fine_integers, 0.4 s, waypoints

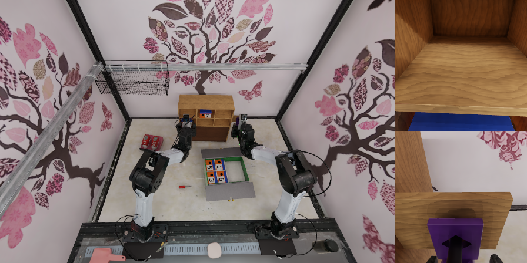R 530 -190 172, 96 -2 -27, -2 -100 -1, 43. L 536 116 193, 100 -1 -8, -1 -100 1, 64. Camera -112 77 890, 64 -2 -77, -2 -100 1
52970,-19035,17220,24925,-365,18995,4301,53601,11622,19267,23009,-49,21191,6407

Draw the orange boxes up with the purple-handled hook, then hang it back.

53280,-18869,16187,25132,-211,18859,4224,53820,11120,19464,22996,-457,21035,5952
